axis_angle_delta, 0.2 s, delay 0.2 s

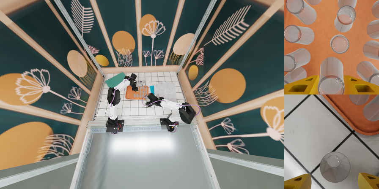R 215 -82 71, 35 36 -86, 72 -69 0, 47. L 399 50 94, 10 -36 -93, -99 -14 -5, 25. Camera -167 -11 946, 49 0 -87, -3 -100 -2

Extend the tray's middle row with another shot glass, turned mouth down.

right position: 0.7 0.7 -1.4; rotation: -0.60 0.80 0.00 2.4; gripper: 4.6
left position: 0.1 0.0 -2.3; rotation: 0.48 0.87 0.15 3.2; gripper: 1.1
